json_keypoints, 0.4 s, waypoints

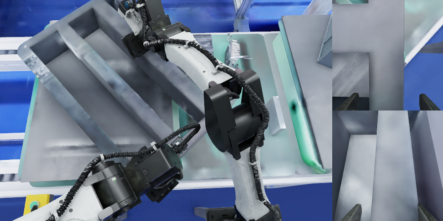R 548 66 102, 54 47 -70, 66 -75 0, 65. L 142 0 86, 27 -31 -91, -76 -65 -1, 72. Camera 62 0 713, 36 -4 -93, -4 -100 2
{"right": {"points": [484.0, 10.0, 186.0, 520.4, 98.5, 102.0, 576.3, 34.4, 101.8]}, "left": {"points": [109.5, 36.9, 196.0, 106.8, -29.8, 86.1, 177.1, 30.3, 86.8]}}

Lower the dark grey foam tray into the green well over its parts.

{"right": {"points": [482.2, 11.6, 172.6, 518.9, 97.9, 86.6, 573.1, 32.8, 86.2]}, "left": {"points": [112.7, 33.7, 191.1, 112.4, -33.0, 81.2, 180.5, 28.8, 82.0]}}
